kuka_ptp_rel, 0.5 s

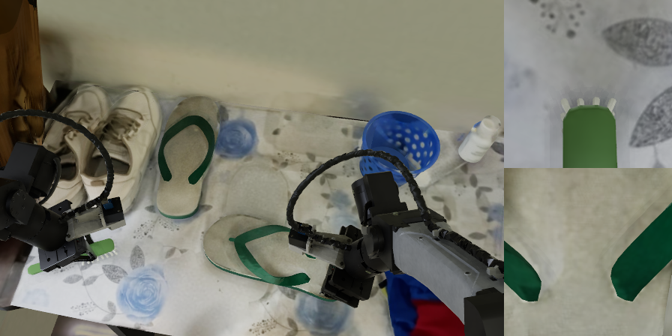R joints 18 99 52 -34 -17 -58, 278 -164 18, 5 32 -94, 98 -20 -2, 73. L joints -2 86 41 -36 17 58, 248 253 25, 12 -30 -95, -88 -48 4, 25. Camera -8 -74 799, 51 9 -85, 16 -99 0

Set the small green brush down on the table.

R: PTP_REL {A1 -4.87, A2 -13.36, A3 -3.07, A4 -7.82, A5 -0.26, A6 0.66}
R: GRIP(32.2)
L: PTP_REL {A1 -12.18, A2 -1.99, A3 4.95, A4 -3.14, A5 -3.11, A6 -15.05}
L: GRIP(0.0)
